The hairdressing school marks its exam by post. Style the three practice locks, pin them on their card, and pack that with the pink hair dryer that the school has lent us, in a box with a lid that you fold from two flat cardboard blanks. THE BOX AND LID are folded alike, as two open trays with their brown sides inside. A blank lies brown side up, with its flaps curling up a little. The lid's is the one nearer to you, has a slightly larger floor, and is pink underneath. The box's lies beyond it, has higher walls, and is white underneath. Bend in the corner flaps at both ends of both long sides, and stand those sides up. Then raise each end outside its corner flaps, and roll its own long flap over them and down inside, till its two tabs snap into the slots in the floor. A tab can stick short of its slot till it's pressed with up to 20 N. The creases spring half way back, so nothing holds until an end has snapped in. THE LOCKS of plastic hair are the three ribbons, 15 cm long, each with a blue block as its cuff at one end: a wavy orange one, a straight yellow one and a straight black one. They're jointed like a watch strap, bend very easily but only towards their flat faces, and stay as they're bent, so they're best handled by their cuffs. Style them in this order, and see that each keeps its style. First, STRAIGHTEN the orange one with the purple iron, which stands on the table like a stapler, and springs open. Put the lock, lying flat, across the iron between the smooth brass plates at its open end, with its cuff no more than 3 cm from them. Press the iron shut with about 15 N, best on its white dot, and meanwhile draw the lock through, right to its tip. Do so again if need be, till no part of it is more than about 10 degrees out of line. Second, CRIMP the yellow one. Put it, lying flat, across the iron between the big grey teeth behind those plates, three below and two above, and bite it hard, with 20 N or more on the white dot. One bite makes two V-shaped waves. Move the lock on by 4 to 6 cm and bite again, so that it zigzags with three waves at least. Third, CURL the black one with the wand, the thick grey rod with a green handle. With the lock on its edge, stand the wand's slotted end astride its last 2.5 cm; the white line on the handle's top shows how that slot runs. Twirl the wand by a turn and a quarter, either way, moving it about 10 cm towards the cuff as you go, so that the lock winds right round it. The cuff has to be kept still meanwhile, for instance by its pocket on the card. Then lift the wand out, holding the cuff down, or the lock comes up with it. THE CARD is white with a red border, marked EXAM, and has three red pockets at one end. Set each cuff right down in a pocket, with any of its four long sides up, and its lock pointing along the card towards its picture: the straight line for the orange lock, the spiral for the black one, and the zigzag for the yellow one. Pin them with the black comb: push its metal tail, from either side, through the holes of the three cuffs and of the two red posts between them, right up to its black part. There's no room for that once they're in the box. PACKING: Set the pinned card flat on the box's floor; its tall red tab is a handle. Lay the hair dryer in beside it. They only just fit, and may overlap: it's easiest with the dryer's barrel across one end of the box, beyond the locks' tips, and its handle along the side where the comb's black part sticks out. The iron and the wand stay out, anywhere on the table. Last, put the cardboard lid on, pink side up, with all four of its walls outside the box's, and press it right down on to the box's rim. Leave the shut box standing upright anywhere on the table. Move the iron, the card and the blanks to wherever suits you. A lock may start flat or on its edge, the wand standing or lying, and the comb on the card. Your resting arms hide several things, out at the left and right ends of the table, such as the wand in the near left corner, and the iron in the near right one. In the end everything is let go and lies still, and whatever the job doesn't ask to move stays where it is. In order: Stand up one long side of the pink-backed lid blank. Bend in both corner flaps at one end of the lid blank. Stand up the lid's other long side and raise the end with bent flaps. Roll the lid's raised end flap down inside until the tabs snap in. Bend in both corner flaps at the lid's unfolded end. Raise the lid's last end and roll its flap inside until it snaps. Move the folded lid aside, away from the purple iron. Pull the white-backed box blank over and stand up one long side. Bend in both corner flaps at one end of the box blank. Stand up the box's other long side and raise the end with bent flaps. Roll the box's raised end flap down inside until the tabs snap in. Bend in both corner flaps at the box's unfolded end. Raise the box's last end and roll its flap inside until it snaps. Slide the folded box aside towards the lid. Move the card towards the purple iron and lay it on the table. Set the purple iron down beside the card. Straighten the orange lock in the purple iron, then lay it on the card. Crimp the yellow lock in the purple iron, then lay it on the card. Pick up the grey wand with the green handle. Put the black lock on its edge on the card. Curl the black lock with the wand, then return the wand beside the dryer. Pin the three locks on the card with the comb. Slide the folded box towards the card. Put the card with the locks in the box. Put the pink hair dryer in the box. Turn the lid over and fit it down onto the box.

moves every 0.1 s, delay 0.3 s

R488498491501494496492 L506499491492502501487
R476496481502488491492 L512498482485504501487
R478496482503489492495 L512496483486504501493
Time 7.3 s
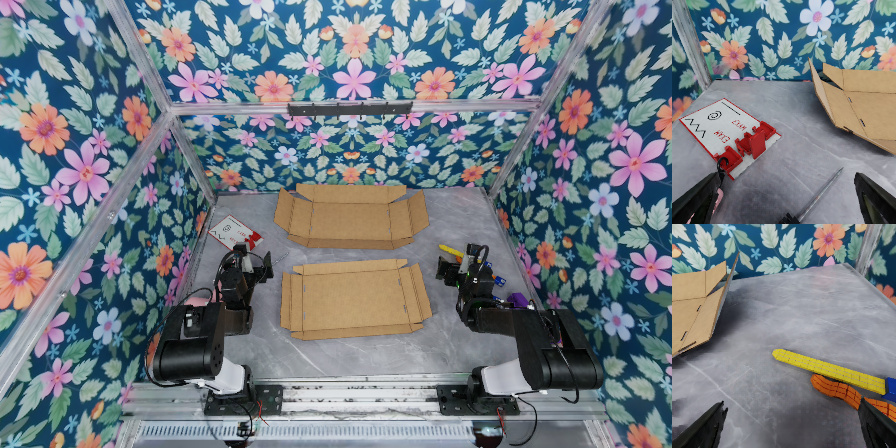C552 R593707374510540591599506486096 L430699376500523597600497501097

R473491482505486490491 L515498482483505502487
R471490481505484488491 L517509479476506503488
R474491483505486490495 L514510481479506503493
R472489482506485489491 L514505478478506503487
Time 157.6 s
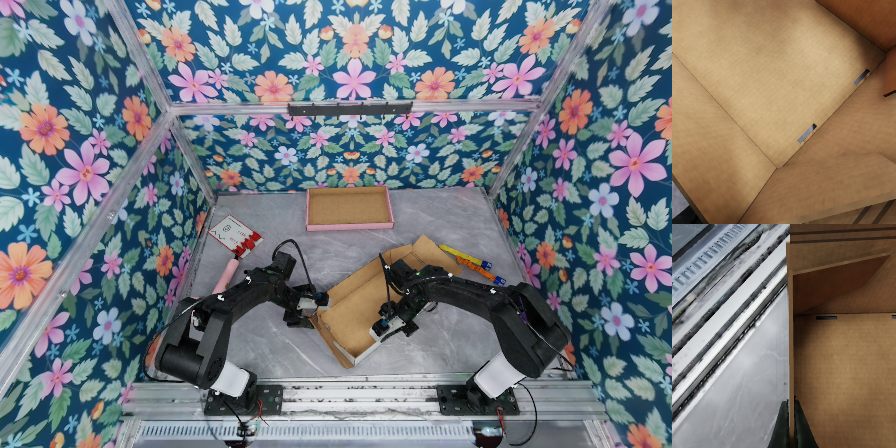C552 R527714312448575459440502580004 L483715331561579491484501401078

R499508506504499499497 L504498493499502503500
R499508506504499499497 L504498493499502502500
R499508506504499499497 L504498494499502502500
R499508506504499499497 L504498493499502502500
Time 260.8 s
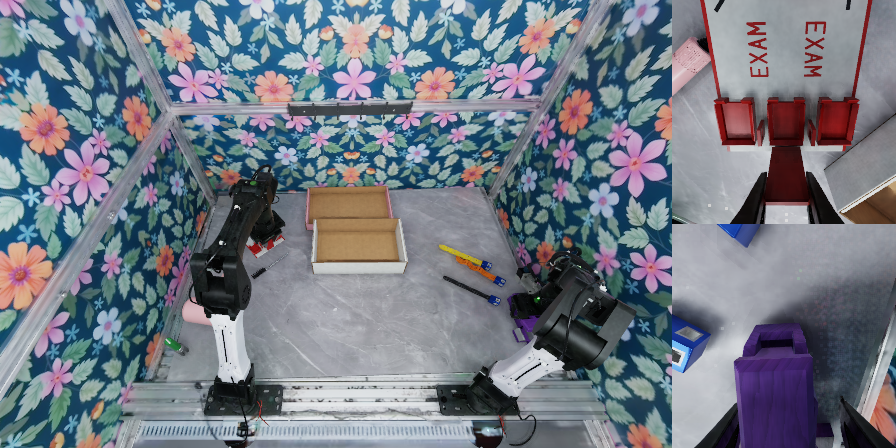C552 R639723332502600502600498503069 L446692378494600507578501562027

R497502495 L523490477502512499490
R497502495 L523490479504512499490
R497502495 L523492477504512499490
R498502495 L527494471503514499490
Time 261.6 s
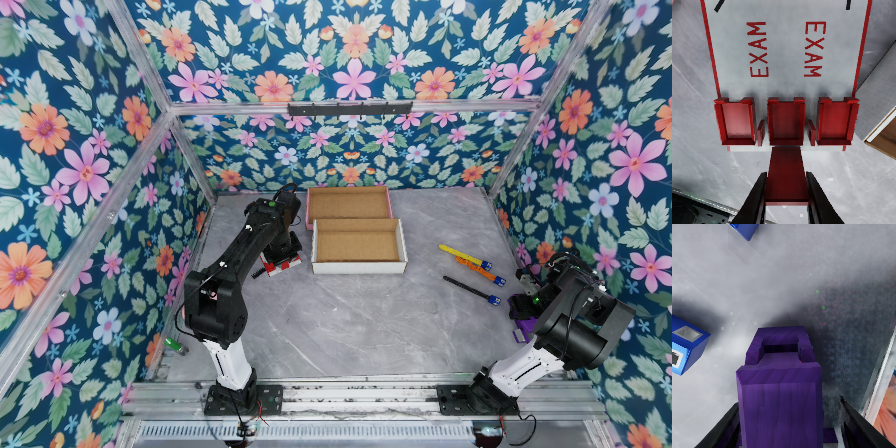C552 R639724332502600502600498503069 L460691359495600505590502544027

R498502495 L523494477503511499490
R497502495 L523493477503511499490
R497502495 L522494476503510499490
R498502495 L525495470503511499490
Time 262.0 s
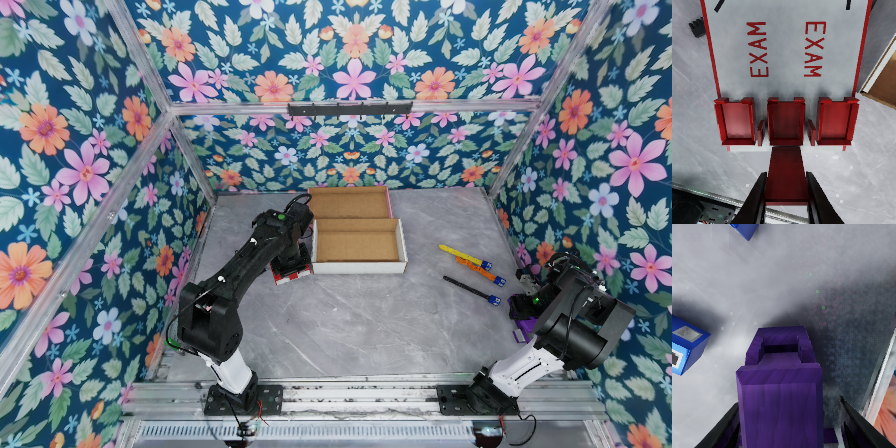C552 R639724332502600502600498503069 L467691350497600507594501533027

R498502495 L521494477503509499490
R498502495 L521494478504508498490
R498502495 L522495476503508499490
R497502495 L524496470503510499490
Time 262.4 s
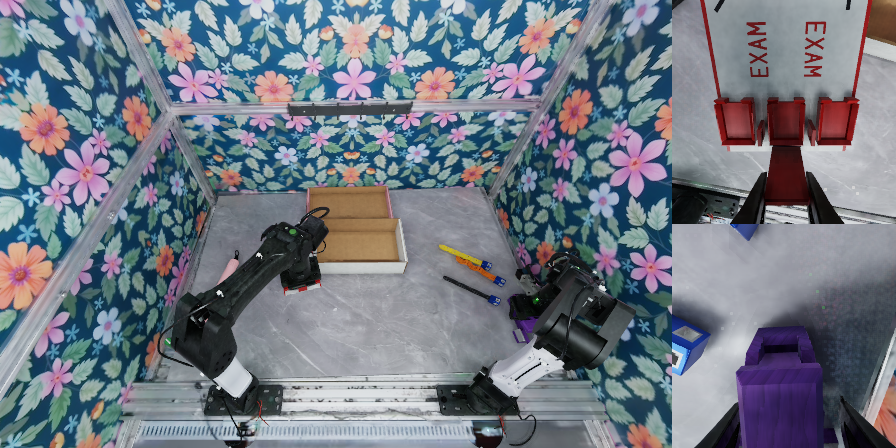C552 R639724332502600502600498503069 L475690340498600508598500520027

R498501495 L521495477503508499490
R498501496 L519495477503507499490
R498501496 L520495476503508500490
R498501496 L524496470503510500490
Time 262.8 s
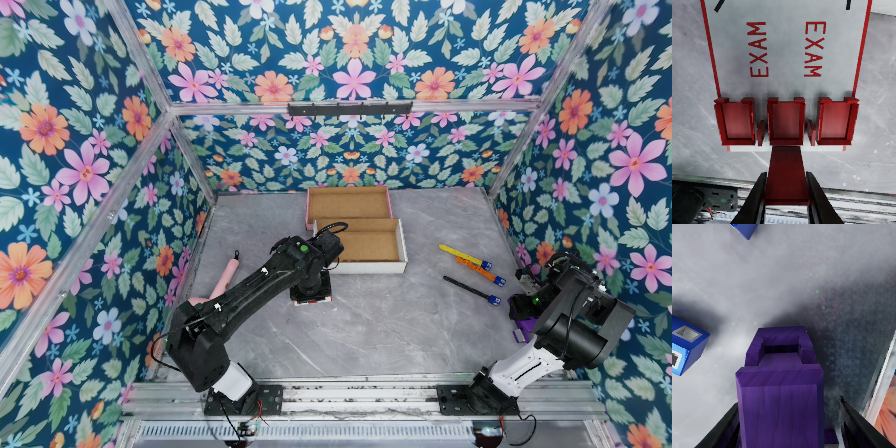C552 R639724332502600502600498503069 L482690330500600508600499510027

R498501496 L520495476503508500490
R498501496 L517500477503507500490
R498500496 L518505477503507500490
R498500496 L515506481503506500490
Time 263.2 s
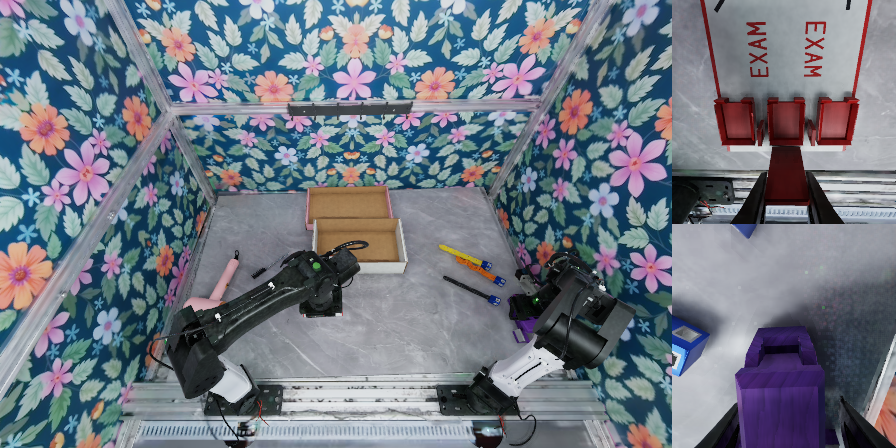C552 R639724332501600501600499503069 L490690320501600508600499498027

R497500496 L513513488503504499490
R497500496 L509521497504501498490
R497500496 L506528501504500498490
R498500496 L506527504504500498490
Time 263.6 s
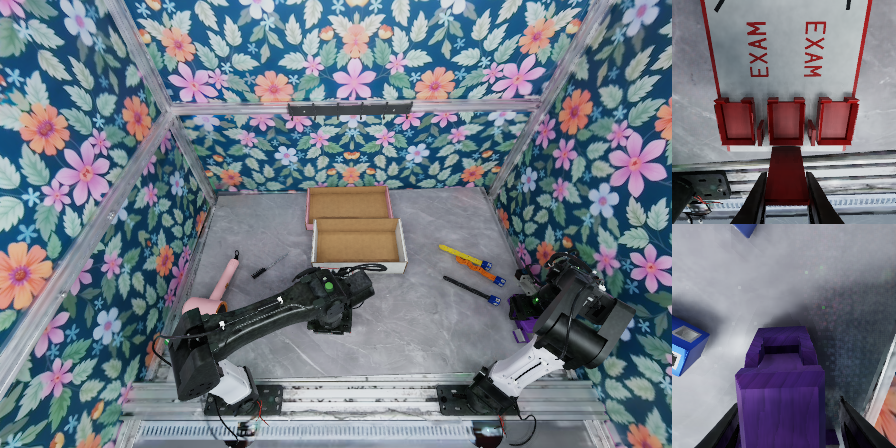C552 R639724332501600501600499504069 L494695313500600508600500491027

R498500496 L509521507504501496490
R498500497 L510512508505501496490
R498500497 L509510508504501497490
R498500498 L508510507504501498490
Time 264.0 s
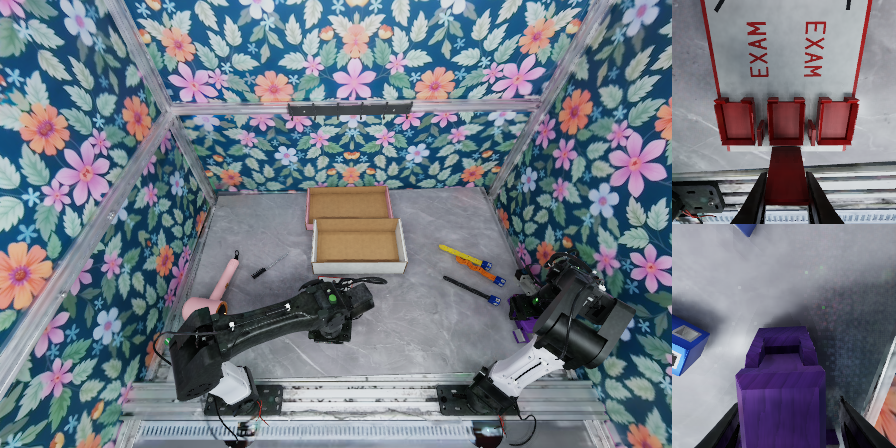C552 R638724331501600501600499503069 L493704312500600508600501492027

R498500498 L506511506503501499490
R498500497 L504511505
R499500497 L504511505
R498500497 L504511505
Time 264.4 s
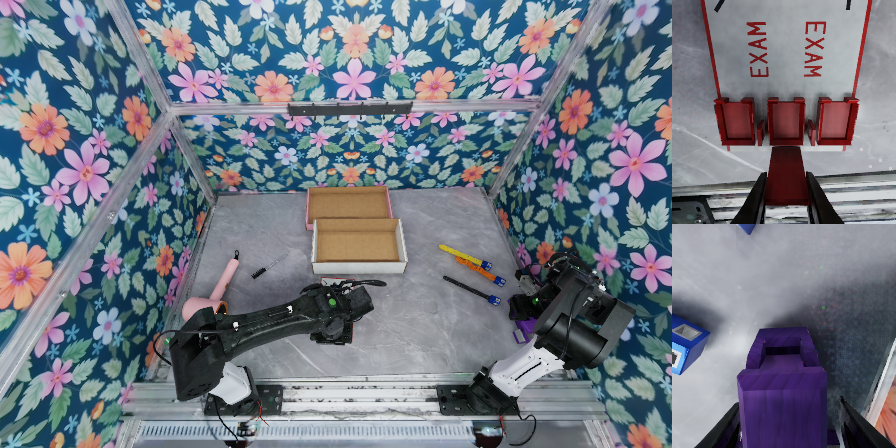C552 R638724331501600501600499503069 L494707312502600509600498492027

R498500498 L503511505
R498500498 L503511505
R498500497 L503508505
R498500497 L503505505
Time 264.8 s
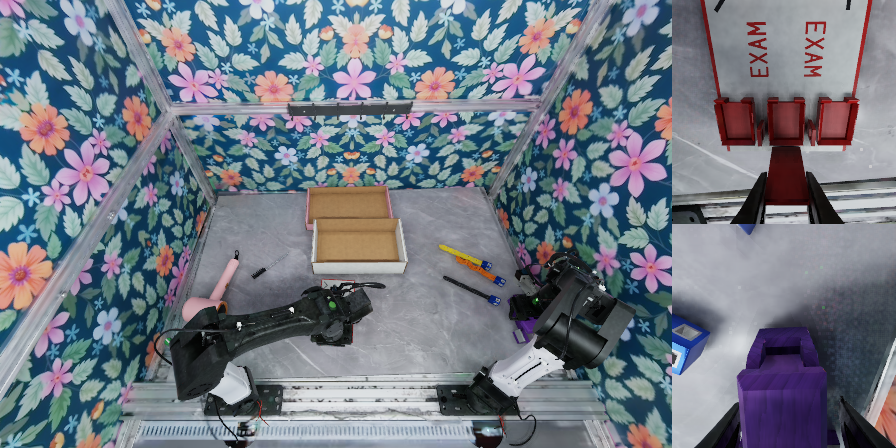C552 R638724331501600501600499503069 L494710313503600509600498492027

R498500497 L503503505
R498500497 L502502505
R498500497 L502502504
R498500498 L501502504
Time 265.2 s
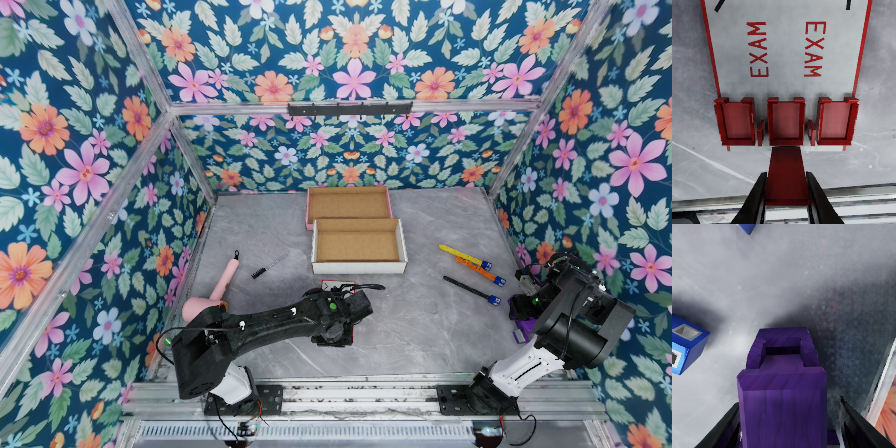C552 R638724331501600501600499503069 L494711313503599510600497492027

L501502504
L501502504
L501502504
L501502504
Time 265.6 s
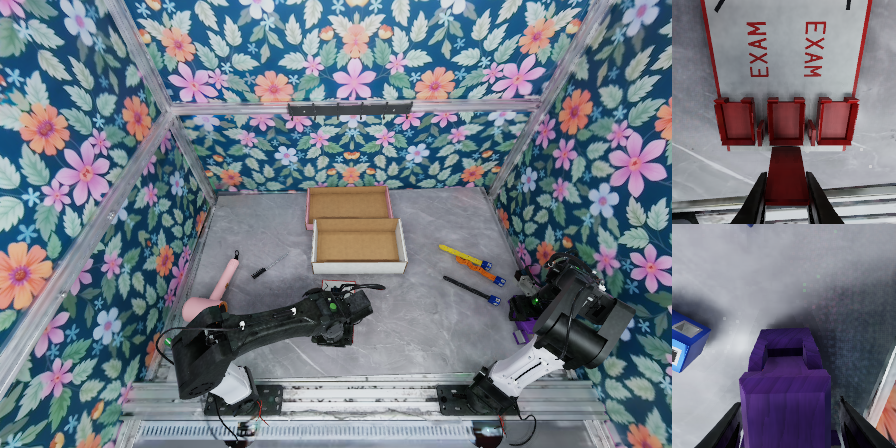C552 R638724331501600500600499503069 L494711313503599510600497492027

L501502504
L502501503
L502499503
L502499502
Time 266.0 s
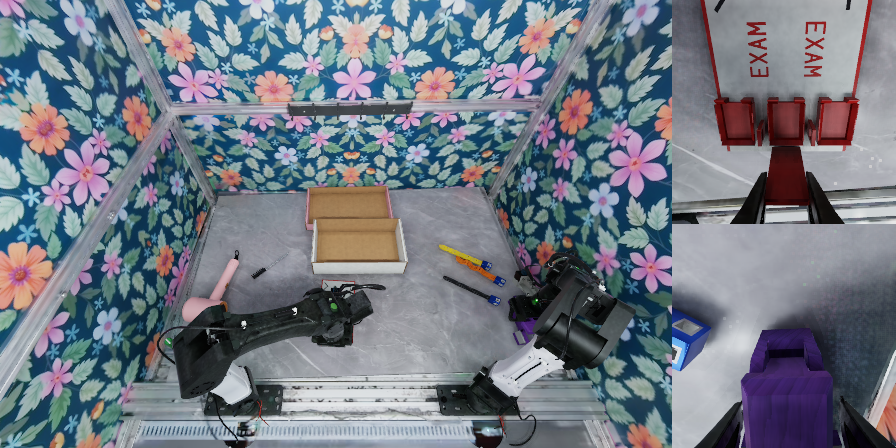C552 R638724331501600499600499503069 L494712313502599510600499492027

L502498502
L502498502
L502499502
L502498502
L502498501
L502498501
L502498502
R501500500500500499460 L502502501
R501500500500500499460 L502505501
R501500501501500499460 L502507501
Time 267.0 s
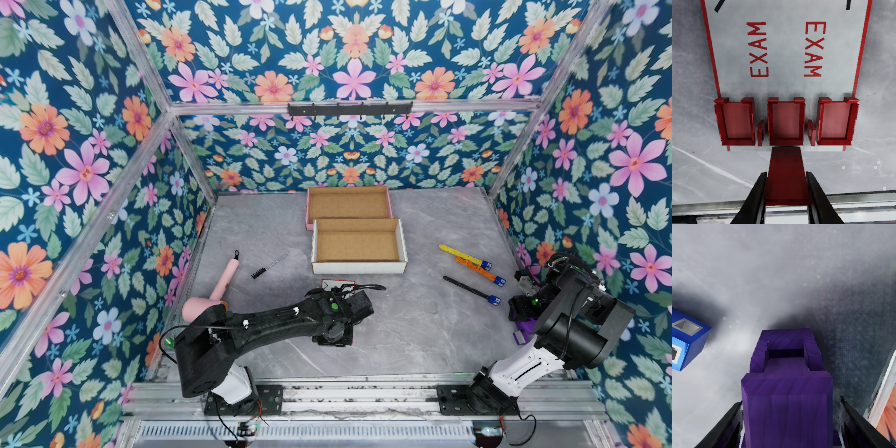C552 R638724330501600499600499503060 L494712313502599511600499492027

R501499501501499499460 L500509501
R501499502501499499460 L500510501
R501500501501499499460 L500510501
R502500501 L501507501
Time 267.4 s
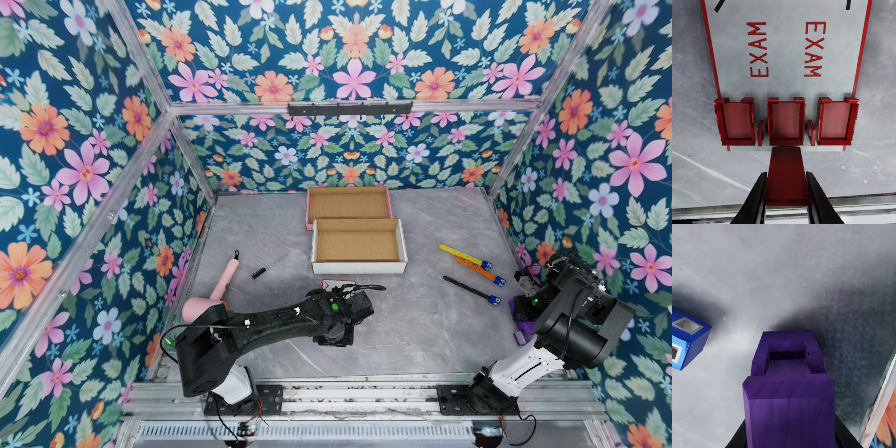C552 R638725330500600499600500503041 L495714314502599511600499492027

R502499501 L501504501
R501500501 L501502501
R501499502
R501499502
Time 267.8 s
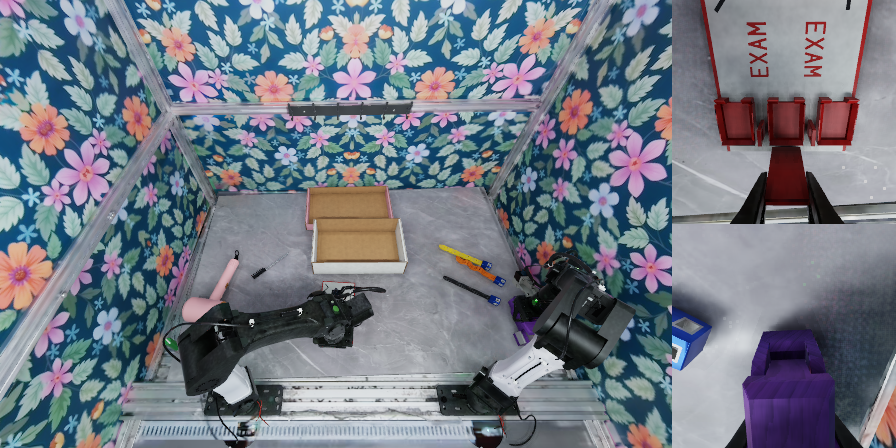C552 R638725330500600499600500503041 L495716314502599511600499492027

R501499502 L499502500
R502499501 L498502500
R502499501
R502499501
R501499502
R501499502
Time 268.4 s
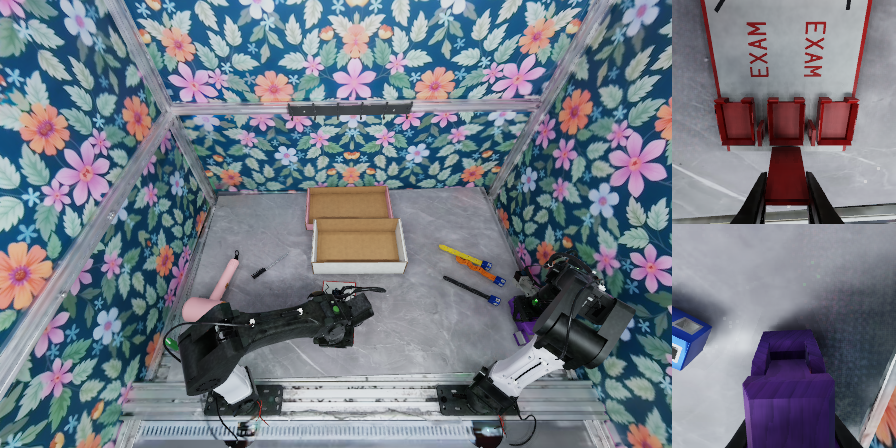C552 R638725330500600499600500503041 L495716314502599511600499492027

R501500502
R502500501
R501500501
R500485502
R498470502
R499468501
R488465505502498498490 L500500500500500500514
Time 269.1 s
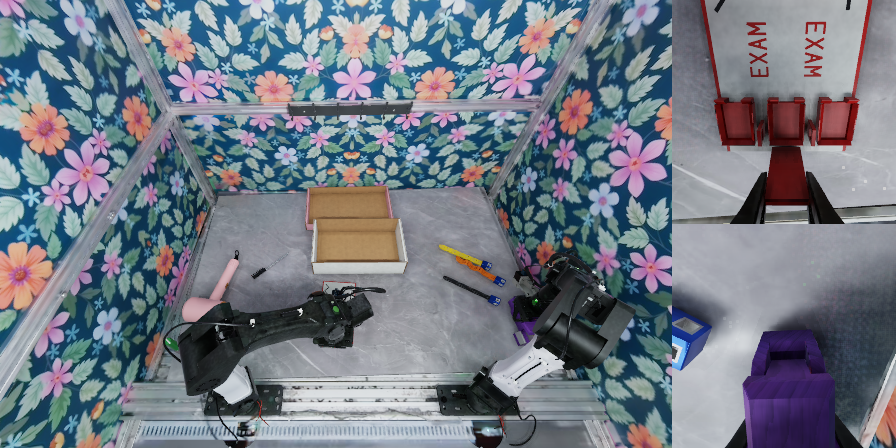C552 R637724330500600498600500503041 L495716314502599511600499491027

R478466511504497496490 L500500500500500500513
R476472511504497497490 L500500500500500500512
R470479509504498497490 L500495498
R465488505503500499490 L500490497
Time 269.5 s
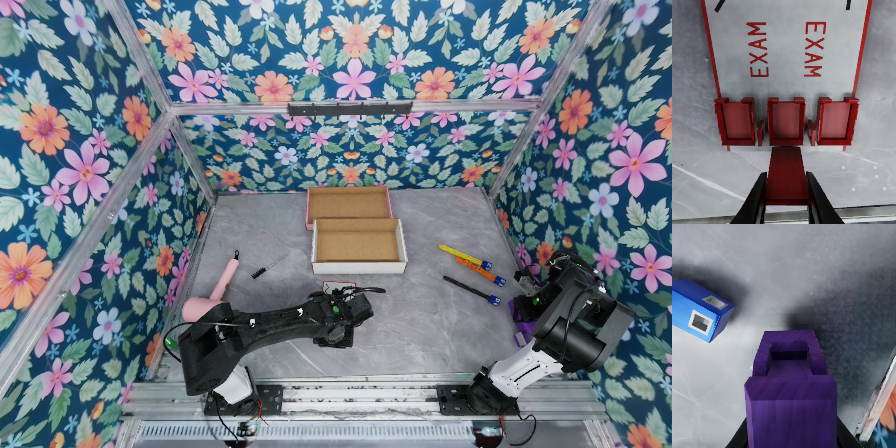C552 R632718330499600496600501506041 L495716314502599512600499491039

R459492504503500499490 L500486497
R471490506503500499490 L500485498
R472489508505501498490 L502481498
R470490510505501498490 L502479497
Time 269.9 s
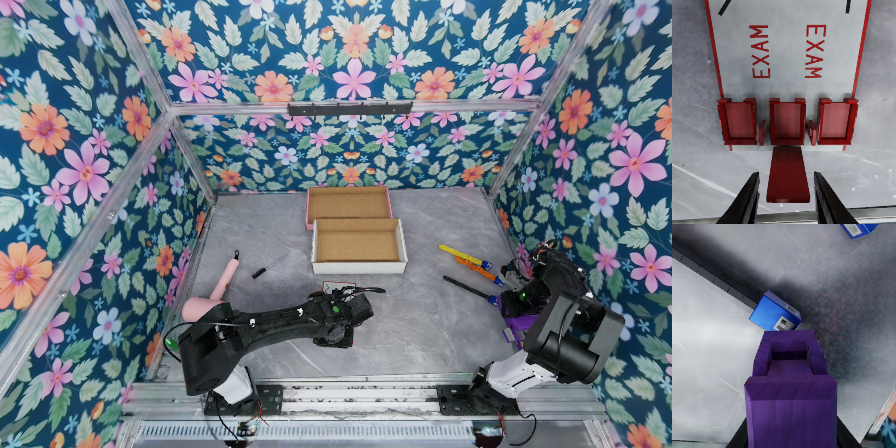C552 R621717330499600496600501510041 L494716314501599511600500491039

R461491510505500498490 L502476497
R471490510505500498490 L502478497
R472491509505502499490 L502483497
R470491508505502499490 L502487497
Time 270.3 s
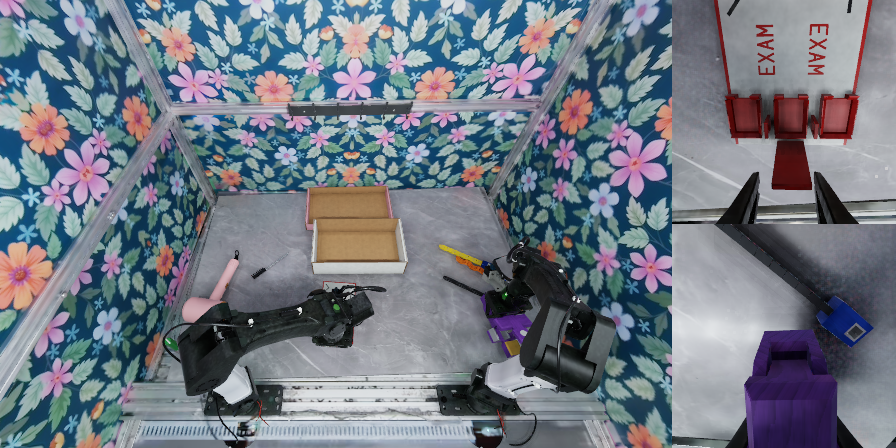C552 R608716331500600496599501514041 L494713314500599511600501491039

R460492508504500499490 L502489498
R469491509505501500490 L503489499
R471491509505502500490 L504489499
R468492508504503500490 L504489499
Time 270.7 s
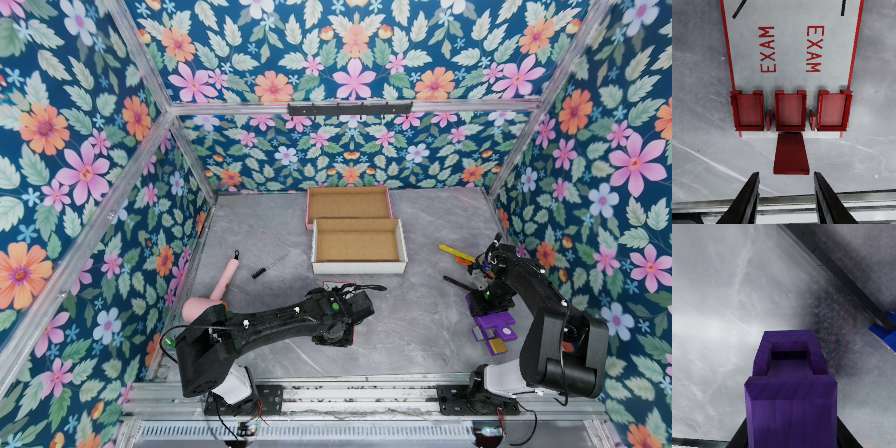C552 R598716332501600496599500517041 L494712313500599511600501491039

R459492509504501500490 L504489499501499497500
R468492508504501501490 L504489499501499497500
R469492509505503501490 L504489499
R466491510505503501490 L504489499
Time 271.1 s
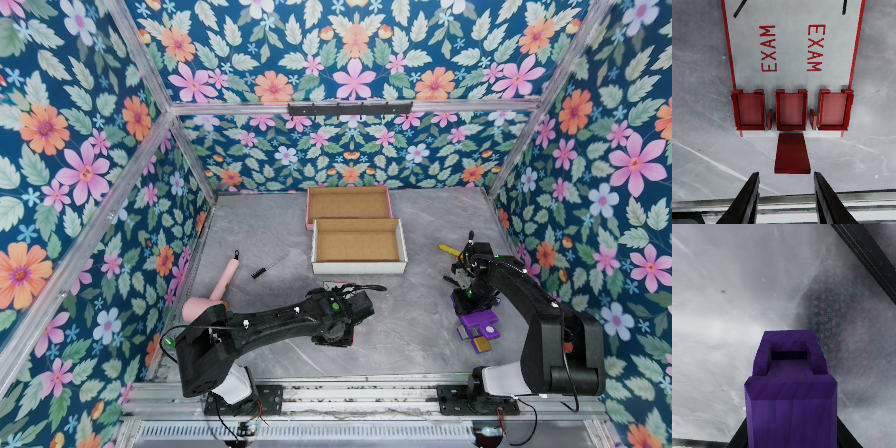C552 R587716333502600496598499520041 L494712313500599511600501491039

R456491512505500501490 L504489499
R466491513504501502490 L503490499
R466491516505502502490 L502494499
R463490517505502502490 L500498499
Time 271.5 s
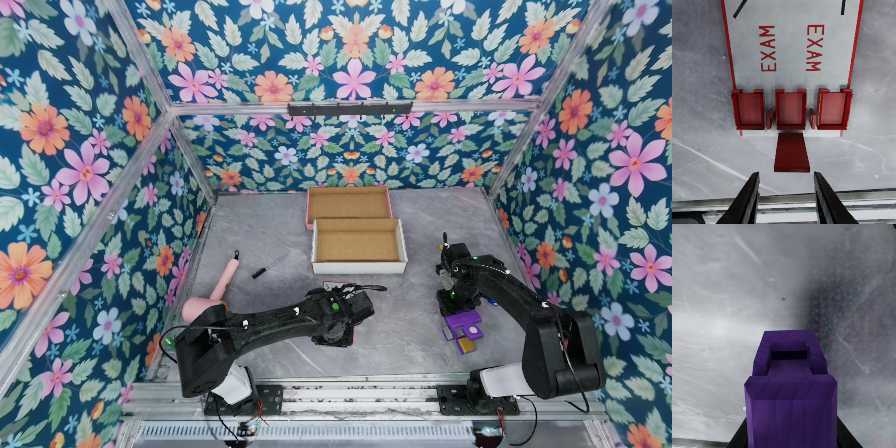C552 R575716332503600496597498523041 L494710313501599512600500491039

R453490517505500503490
R461490516505501503490
R462490516505502503490
R459490515505501504490
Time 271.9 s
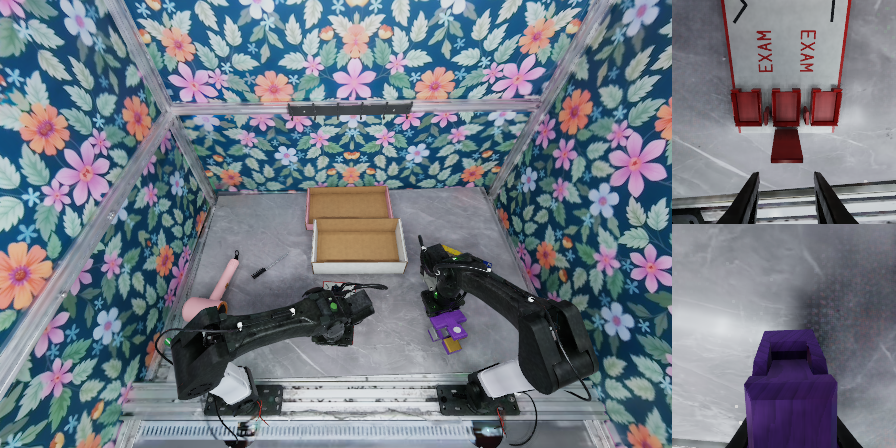C552 R566716333504600495597497525041 L494709313502599512600499491039

R451489516505500504490
R460490514505500504490
R462490514505501504490
R464491513504501504490
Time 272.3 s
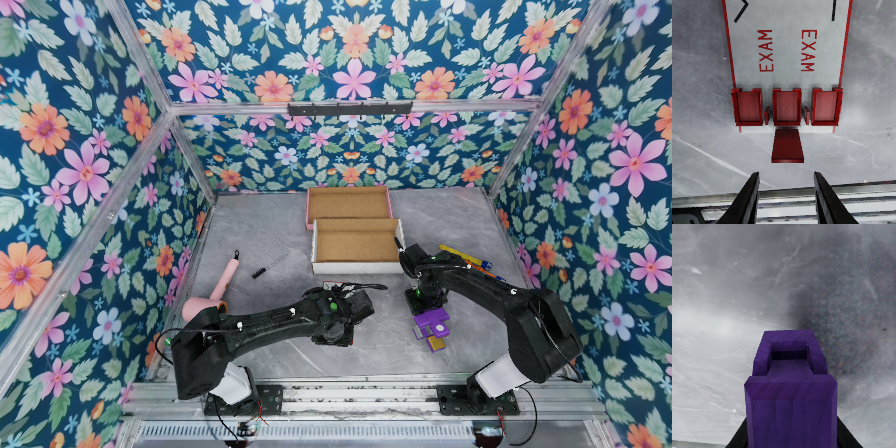C552 R553716334504600496596497527041 L494709313502599512600499491039

R462491514504501504490
R463492512504500504490
R472491511504501504490
R480495511504501504490
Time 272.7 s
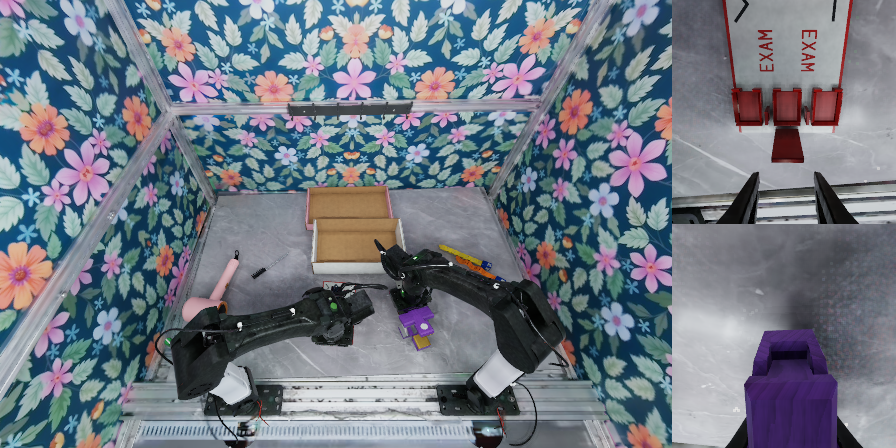C552 R545717335504600496596497528041 L494709313502599512600499491039

R484498511504501504490
R485500511504500504490
R484501511504500505490
R484501511504500505490
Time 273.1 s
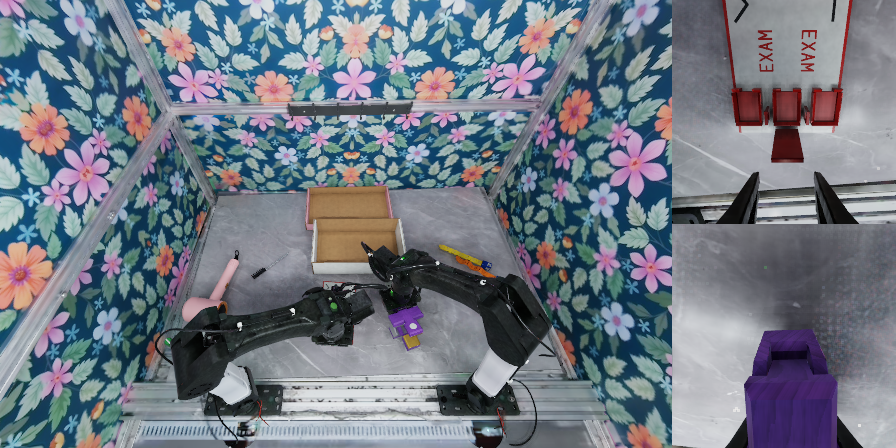C552 R541718335505600496596497527041 L494709313502599512600499491039

R485502510504500504490
R485503509503499504490
R487502508503499504490
R489499508503500504490
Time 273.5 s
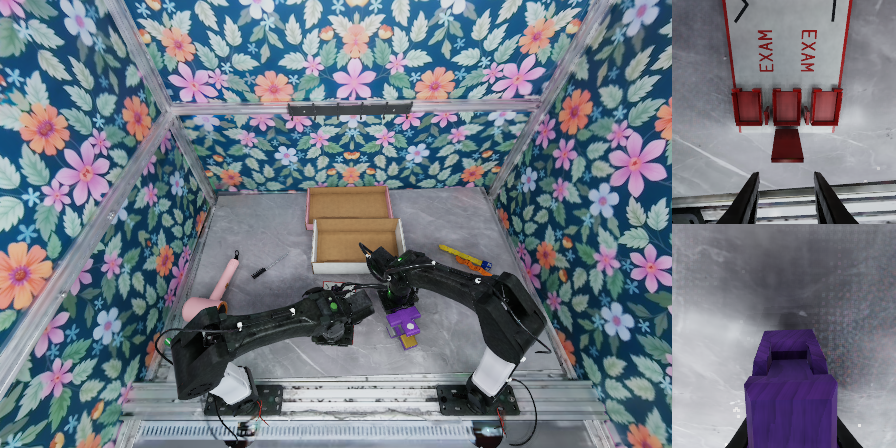C552 R539720336504600497596497527041 L494709313502599512600499491039

R490497507503500504490
R491496507503500504490
R491496506503500504490
R491496506503500503490
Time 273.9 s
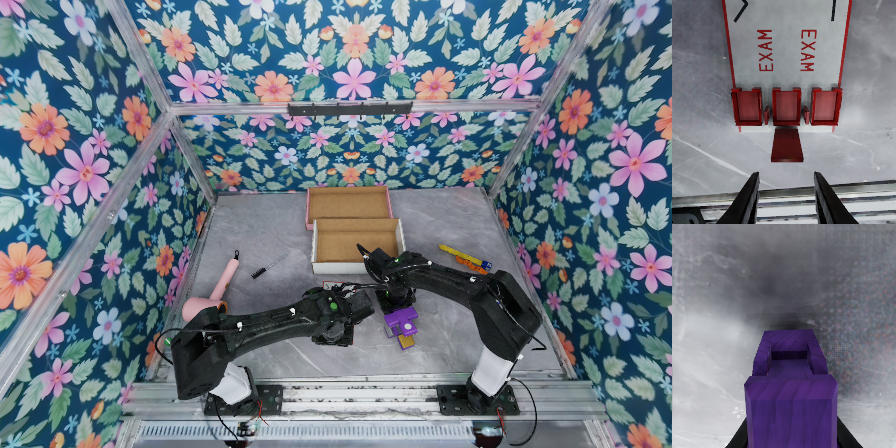C552 R538721337504600497596497527041 L495709313502599512600499491039

R491496506503500503490
R491496506503499503490
R492496506503499503490
R492496506503499503490
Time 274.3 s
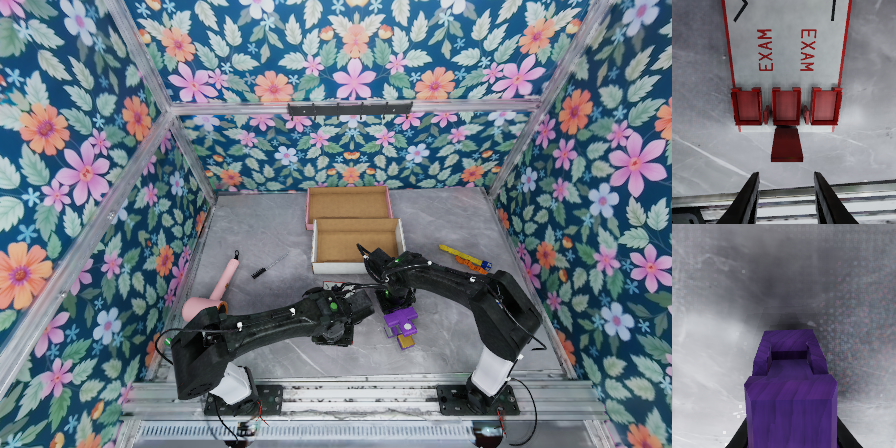C552 R538721337503600497596497527041 L495709313502599512600499491039

R492496506503499503490
R492496506503499503490
R492496506503499503490
R492496506502499503490
R494496505502500503490
R495496505
R495496504
R496496504
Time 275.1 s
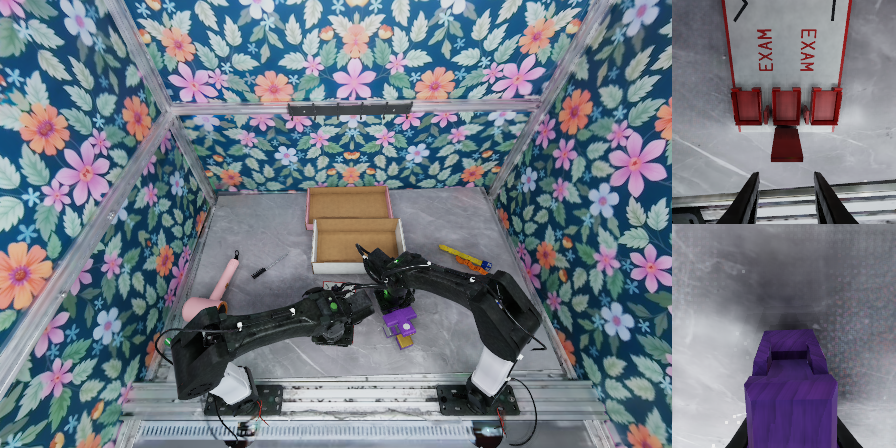C552 R537721337502600499596498528041 L495709313502599512600499491039

R496496504
R496496504
R496496503
R496496503
R496496504
R497496503
R497496504
R497496504
R497499504
R497502503
R497505503
R498508502
R499510501
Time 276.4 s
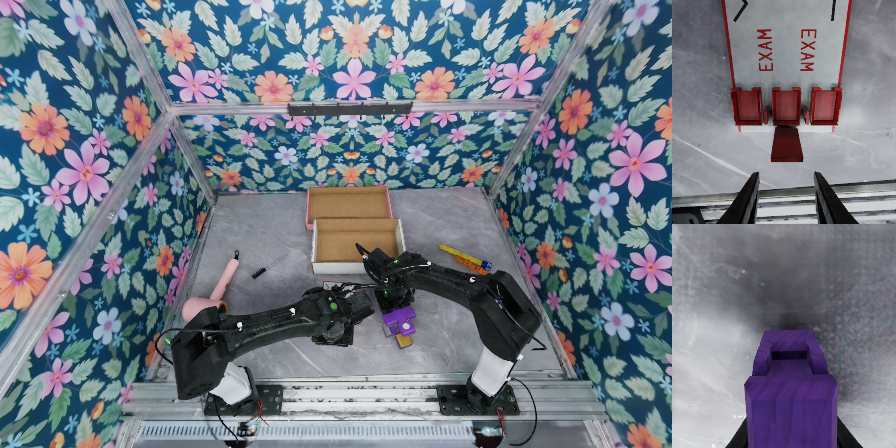C552 R537721338501600500596499528041 L495709313502599512600499491039

R500512500
R500509500
R500506500
R500504500
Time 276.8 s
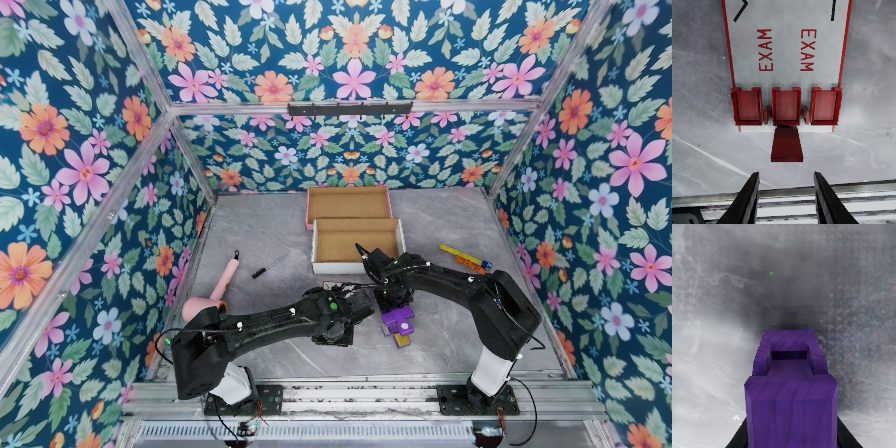C552 R536723338501600500596499528041 L495709313502599512600499491039

R500503499
R501503499
R501502499
R501502499
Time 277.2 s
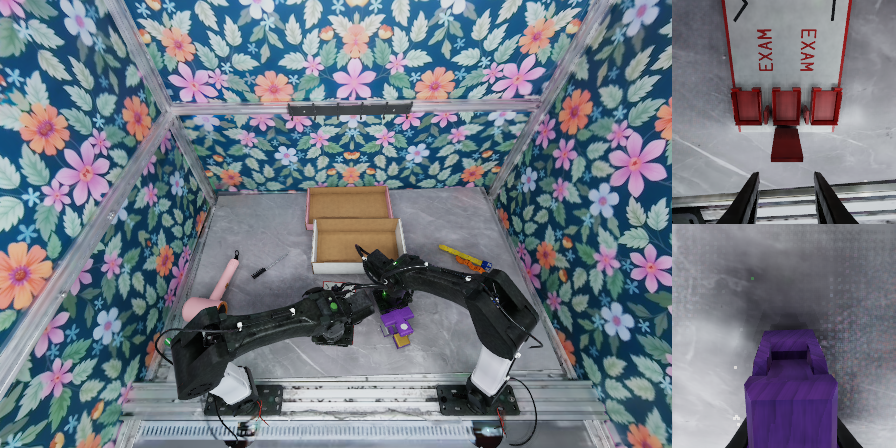C552 R536724339501600501596499528041 L495709313502599512600499491039

R501502499
R501502499
R501502499
R501502499
R501502499
R501502499
R501502499
R501502499499500500504
R501502499
R501502499
R501502498
R500502498
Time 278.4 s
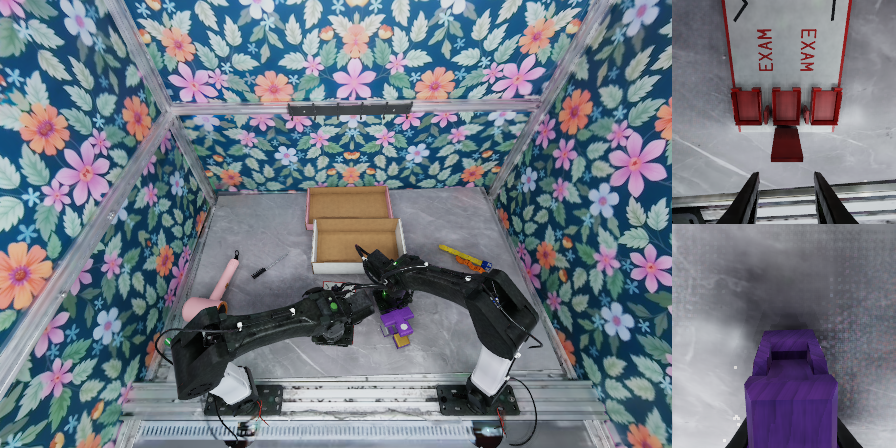C552 R536724339501600501596499528041 L495709313502599512600499491039

R500502498499500500529
R500502498499500500529
R501502498499500500519
R501502498
R501501499
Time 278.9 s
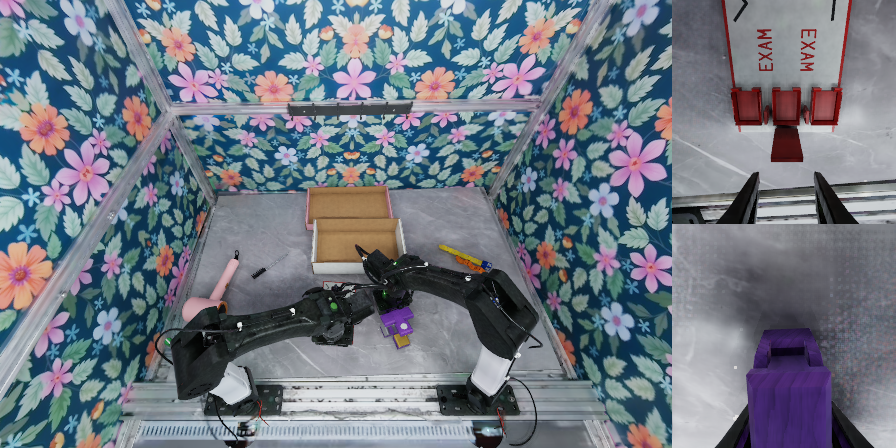C552 R536724339500600501596499528069 L495709313502599512600499491039

hold
R500489499
R501477499
R501466499
R499456500
R500450502502501501500
R502448502502502502500
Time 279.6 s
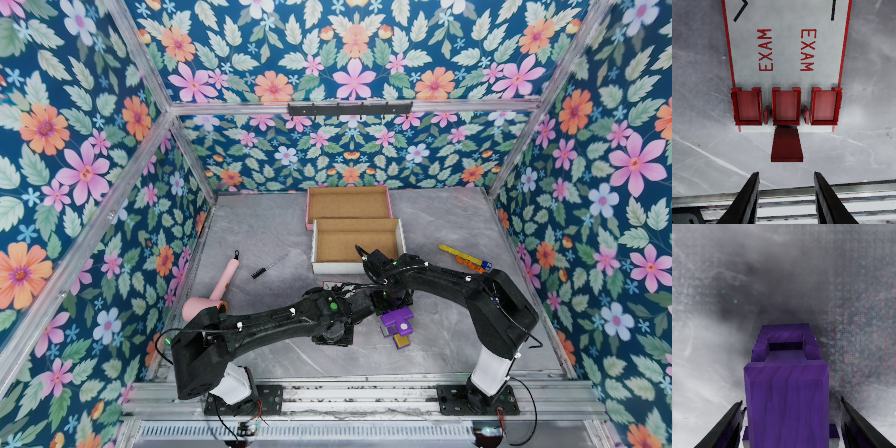C552 R537721338502600498596498528069 L495709313502599512600499491039

R512462503502509502494
R522475504502516502494
R529485505502522502490
R531491505502525502493
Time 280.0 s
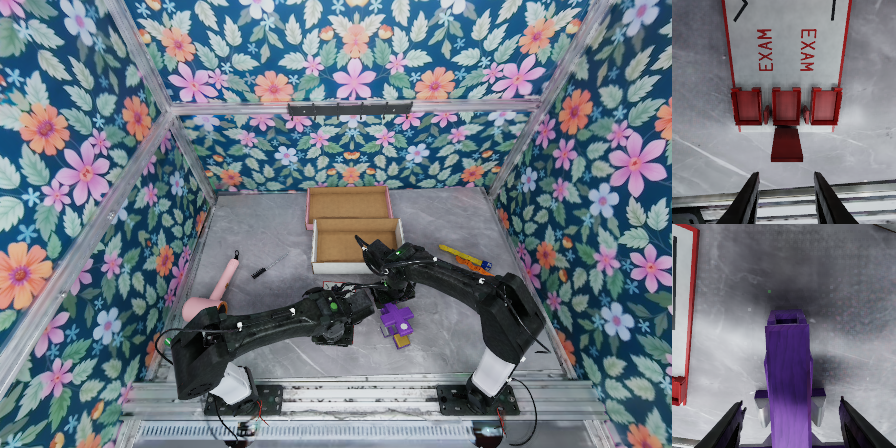C552 R537709339501600500597499524066 L495709313502599512600499491039

R531493505501527502490
R529493507502528503493
R526493508503526503491 L515495502500497495485
R524493507503524503495 L529491503500494490485
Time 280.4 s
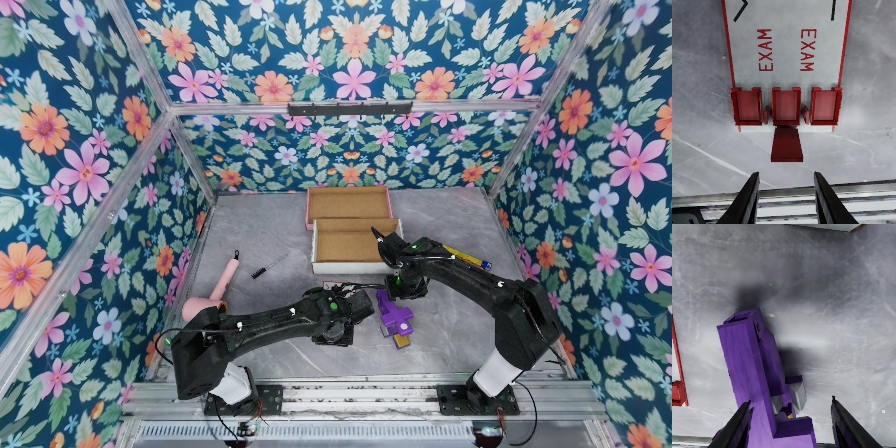C552 R546708340501600499600499504055 L495709313502599512600499491039

R518492507504520503500 L537488504500493488491
R518493508504520503500 L543487503499491485485
R519493508504520503500 L545486504499490483485
R518493508504519503500 L542487503499490484491
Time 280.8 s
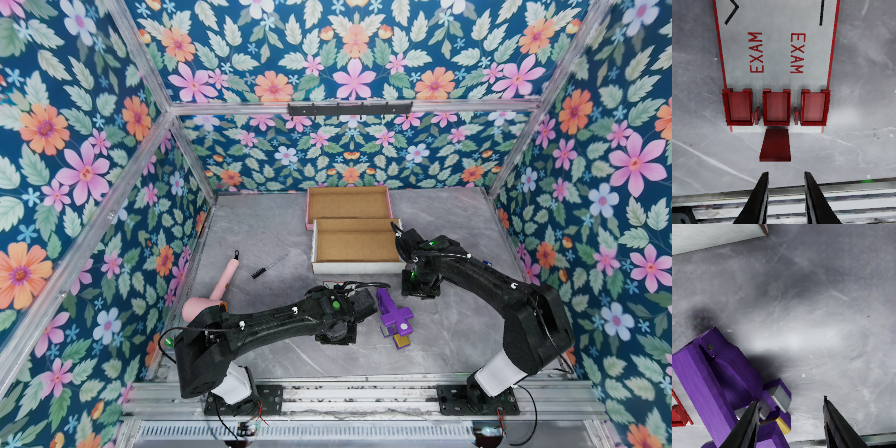C552 R556708342500600499597500477047 L502706314509599512600492495022

R519493508505519503494 L545486504499490483495
R519493509505520503494 L548485504498490482500
R518493508504519503500 L546485505498490483500
R519494509504519503500 L547484505498490482496
